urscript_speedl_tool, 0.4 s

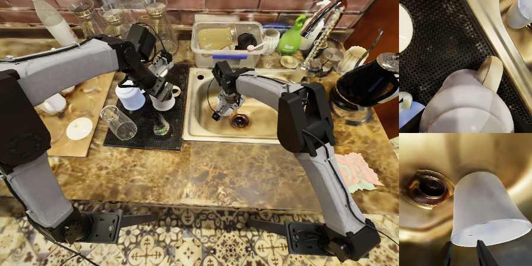R 139 627 453, 20 91 36, -76 -9 65, 31. L -155 488 405, 20 94 29, 82 0 -57, 86. Camera 734, -2 90 43, 100 2 0

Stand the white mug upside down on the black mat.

speedl(in_tool([0.001, -0.002, 0.001, 0.01, 0.00, 0.00]), a=5) # right
rq_move(166) # right
speedl(in_tool([0.000, 0.001, 0.000, 0.00, 0.00, 0.00]), a=5) # left
rq_move(129) # left
